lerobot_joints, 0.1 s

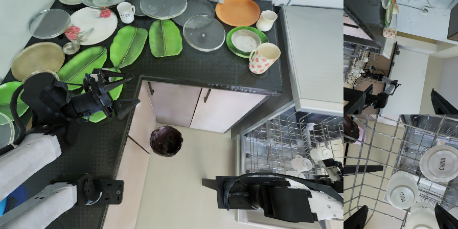R joints -90 169 109 -50 -16 -101, 47 -639 -236, 30 30 -91, 17 -95 -26, 91. L joints 3 68 19 35 68 -88, 269 117 181, 42 -90 -9, 21 0 98, 92. Camera 54 -3 553, 36 2 -93, 2 -100 -1
{"right_j1.pos": -90.0, "right_j2.pos": 168.6, "right_j3.pos": 109.1, "right_j4.pos": -49.6, "right_j5.pos": -16.5, "right_j6.pos": -100.6, "right_grip.pos": 99, "left_j1.pos": 3.1, "left_j2.pos": 68.4, "left_j3.pos": 19.1, "left_j4.pos": 35.0, "left_j5.pos": 68.1, "left_j6.pos": -87.8, "left_grip.pos": 100}

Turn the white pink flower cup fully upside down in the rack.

{"right_j1.pos": -89.9, "right_j2.pos": 174.8, "right_j3.pos": 112.0, "right_j4.pos": -47.0, "right_j5.pos": -16.9, "right_j6.pos": -102.4, "right_grip.pos": 100, "left_j1.pos": 3.1, "left_j2.pos": 68.4, "left_j3.pos": 19.1, "left_j4.pos": 35.0, "left_j5.pos": 68.1, "left_j6.pos": -87.8, "left_grip.pos": 100}
